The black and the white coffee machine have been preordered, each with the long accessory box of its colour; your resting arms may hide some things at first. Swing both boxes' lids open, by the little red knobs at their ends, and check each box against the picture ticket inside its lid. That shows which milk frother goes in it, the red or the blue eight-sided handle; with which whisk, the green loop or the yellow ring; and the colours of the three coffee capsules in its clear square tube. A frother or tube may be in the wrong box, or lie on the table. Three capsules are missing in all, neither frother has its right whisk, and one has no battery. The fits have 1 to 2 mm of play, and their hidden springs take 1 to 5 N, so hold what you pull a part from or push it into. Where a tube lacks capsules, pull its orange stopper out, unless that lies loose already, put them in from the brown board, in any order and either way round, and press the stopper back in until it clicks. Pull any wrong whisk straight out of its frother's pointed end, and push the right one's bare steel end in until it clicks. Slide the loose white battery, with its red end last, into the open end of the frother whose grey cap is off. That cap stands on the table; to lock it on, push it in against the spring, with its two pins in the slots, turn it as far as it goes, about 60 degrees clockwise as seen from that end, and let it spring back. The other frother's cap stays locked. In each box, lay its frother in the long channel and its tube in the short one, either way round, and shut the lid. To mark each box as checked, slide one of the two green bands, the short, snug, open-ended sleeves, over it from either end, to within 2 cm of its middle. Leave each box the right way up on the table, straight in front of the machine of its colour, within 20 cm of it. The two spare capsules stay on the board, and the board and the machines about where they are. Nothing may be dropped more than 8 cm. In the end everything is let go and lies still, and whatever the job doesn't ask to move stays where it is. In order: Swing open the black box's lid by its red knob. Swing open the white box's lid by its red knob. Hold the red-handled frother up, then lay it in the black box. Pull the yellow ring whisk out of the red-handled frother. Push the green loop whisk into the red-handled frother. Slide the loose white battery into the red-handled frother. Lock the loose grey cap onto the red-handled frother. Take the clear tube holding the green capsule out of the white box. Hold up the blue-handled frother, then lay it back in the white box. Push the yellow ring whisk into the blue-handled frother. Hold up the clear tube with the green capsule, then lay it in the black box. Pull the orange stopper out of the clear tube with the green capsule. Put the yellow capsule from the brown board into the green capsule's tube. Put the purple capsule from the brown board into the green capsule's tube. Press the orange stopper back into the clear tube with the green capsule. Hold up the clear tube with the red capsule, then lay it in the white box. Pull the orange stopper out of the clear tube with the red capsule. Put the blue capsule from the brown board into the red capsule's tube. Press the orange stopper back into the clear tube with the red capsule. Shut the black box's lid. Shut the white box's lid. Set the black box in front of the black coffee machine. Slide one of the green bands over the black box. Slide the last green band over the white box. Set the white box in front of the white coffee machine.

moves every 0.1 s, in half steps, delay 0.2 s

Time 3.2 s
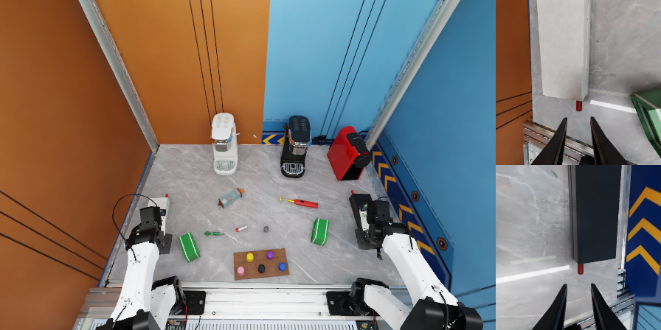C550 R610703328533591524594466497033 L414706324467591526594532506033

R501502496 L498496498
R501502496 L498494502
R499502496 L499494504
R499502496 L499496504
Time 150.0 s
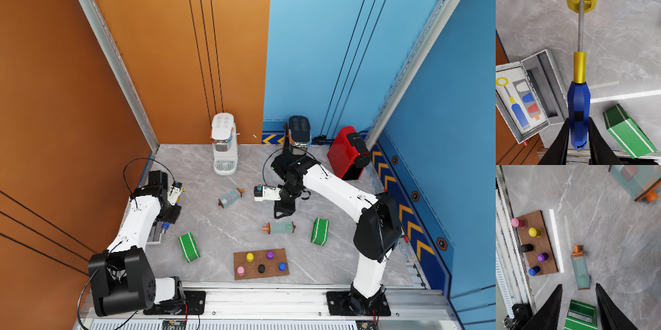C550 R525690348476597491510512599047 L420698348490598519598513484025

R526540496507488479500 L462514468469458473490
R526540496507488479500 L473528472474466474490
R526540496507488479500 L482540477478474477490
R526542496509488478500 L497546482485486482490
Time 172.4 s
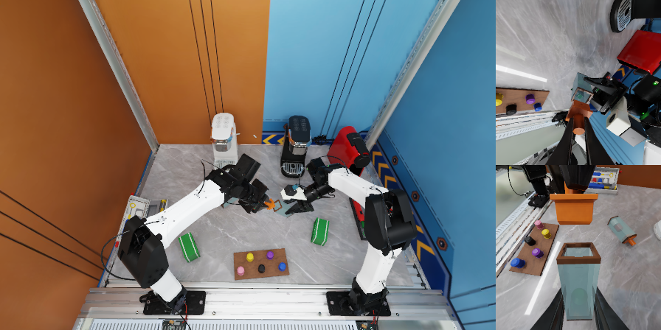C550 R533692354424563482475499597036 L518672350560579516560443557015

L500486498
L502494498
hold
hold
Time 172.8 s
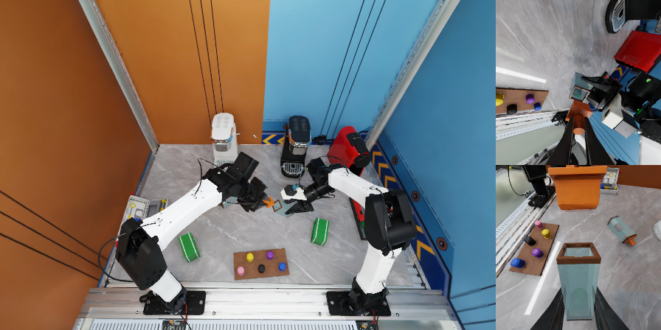C550 R533692354424563482475499597036 L517669350561577518559441555015

hold
L489516494502512510490
L476530490503524522490
L465542485505534530490
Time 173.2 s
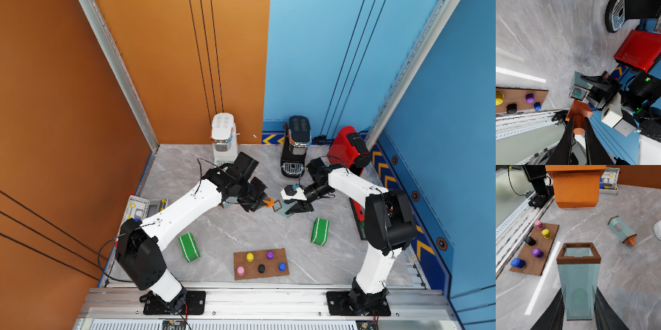C550 R533692354425563482475499597036 L517670350561578517560441554015

L461554484504540536490
L457568483501542542490
L452572481501542544490
L448572482503542546490
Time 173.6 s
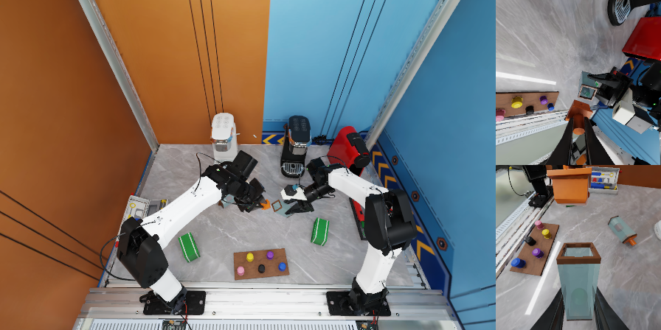C550 R533692354425563481475499597036 L513673348554584510575447540015

L445568483505544546490
L443566483505544546490
L445566485505544546490
L445566483503544546490
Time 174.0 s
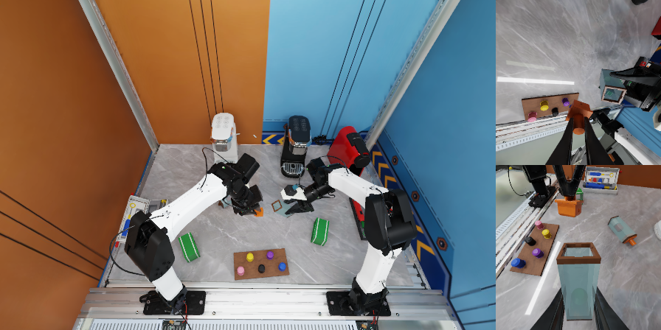C550 R533691354424563481475499597036 L507681345538592502591462519015

L443568483504544548490
L442582479504544548490
L440596477504544548490
L446588478500534540490
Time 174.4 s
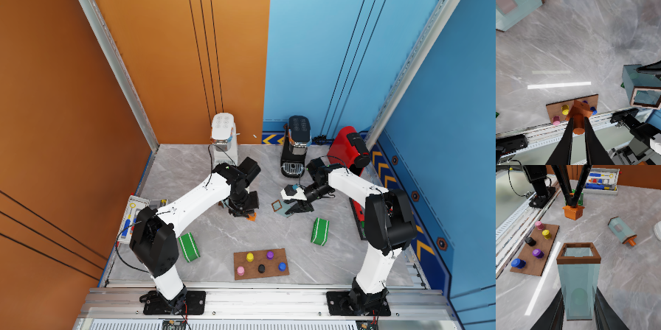C550 R533691354424562481475499597036 L502686344525597501597475501015

L453590485501526534490
L463586494502520526490
L466588493502518524490
L471580495501514520490
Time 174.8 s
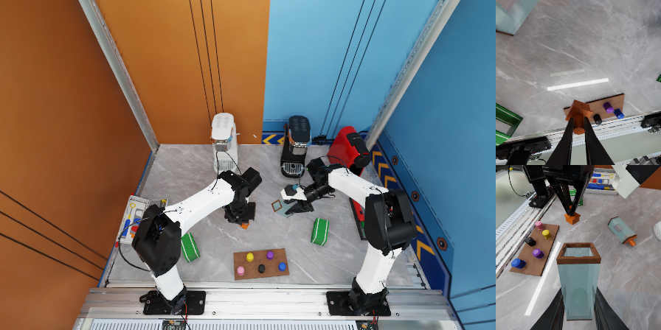C550 R533691354424562481475499597036 L495697340512599499598488487015

L477562498503510518490
L484556499502508514490
L486552498500506512490
L487554496498504512490
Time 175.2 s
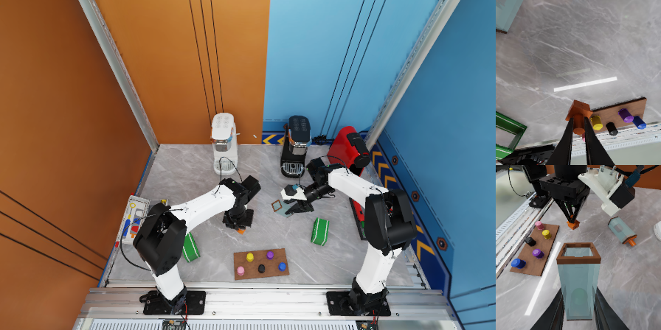C550 R533691354424562481475499597036 L493704340508600500598492481015

L485552492498502512490
L485550492498502512490
L485548492498500512490
L485546492498500512490
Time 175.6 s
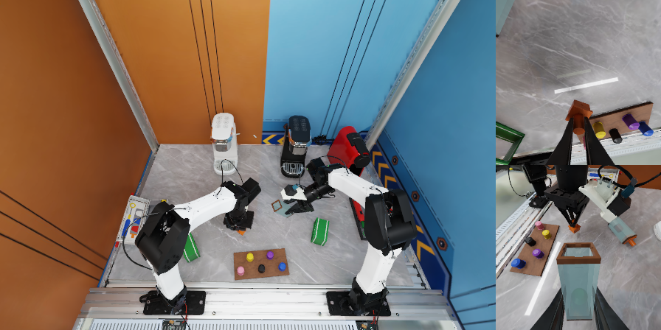C550 R533691354424562481475499597036 L493708340508600500598492480015

L484546490496500513490
L482540491496500515490
L482534491496500513490
L482530489496500513490
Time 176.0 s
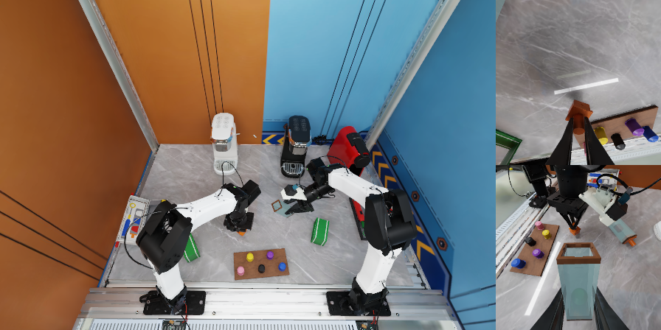C550 R533691354424562481475499597036 L494711341508600501598492480015

L482530487496500513490
L482530487496500513490
L482530487496500513490
L484524488496500513490
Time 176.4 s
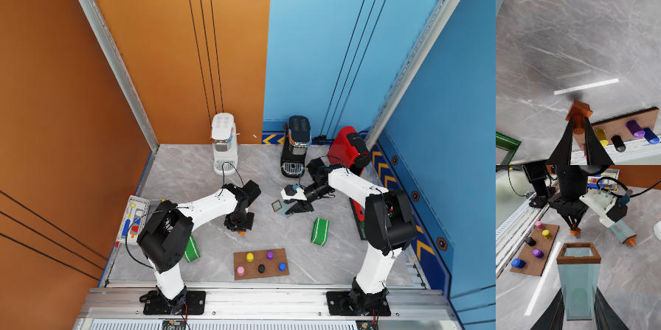C550 R533691354424562481475499597036 L493712340507600500598494480015

L489514494497500509490
L493506497
L496500499
L497500496
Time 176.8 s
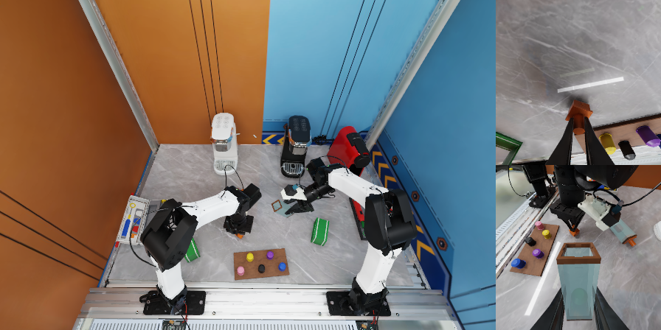C550 R533691354424562481475499597036 L492714339503600499598497479015

hold
hold
hold
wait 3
L500500498500500500530
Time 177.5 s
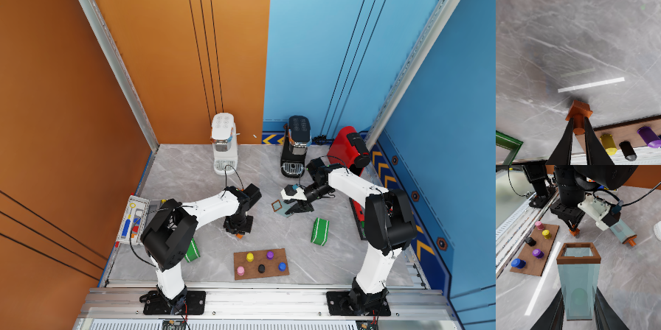C550 R533691354424562481475499597036 L491714339502600499598498480015

L500500500500500500530
L500500500500500500525
hold
hold
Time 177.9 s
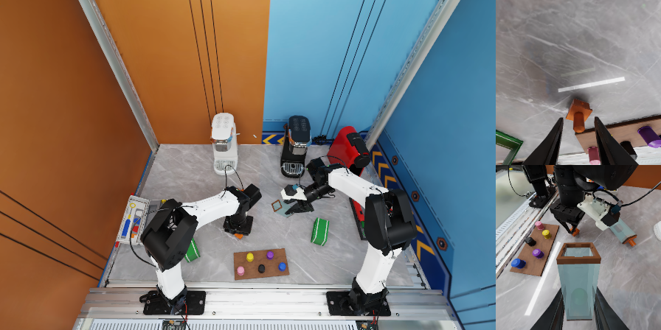C550 R533691354424562481475499597036 L491714339502600499598498480044

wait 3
L500470500
L500440500
L508412489509510494500
L519390479520518489500
L522412460530530485500
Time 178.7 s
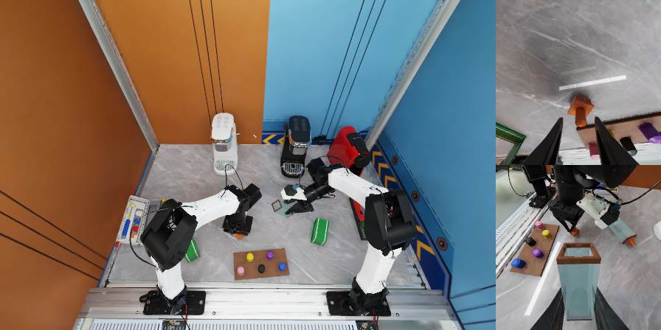C550 R533691354424562481475499597036 L491711338501600498598499479044

L527440451534534482500
L524476449534536484500
L529490455536536484500
L539488465539538479500
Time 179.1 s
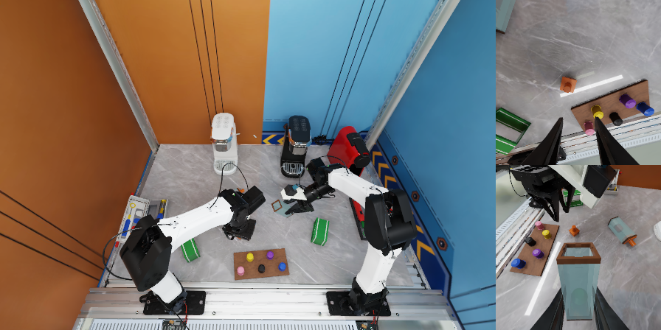C550 R533691354424562481475499597036 L494700328508599509593496463044

L544482473541536475500
L541478491535524478500
L537490502529518479500
L532500509525512482500
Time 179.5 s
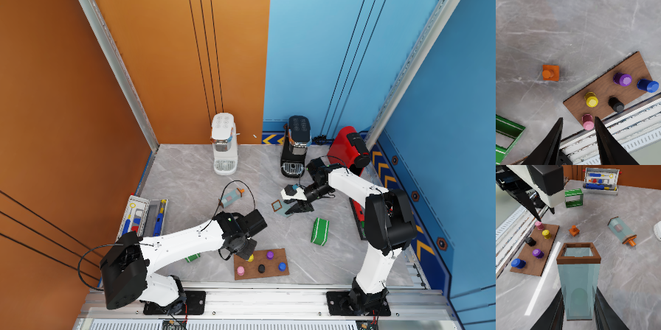C550 R533691354424562481475499597036 L496701318516597520584498445044

L527508506522512484500
L529502505520510485500
L532494509518510483500
L530492509518508483500
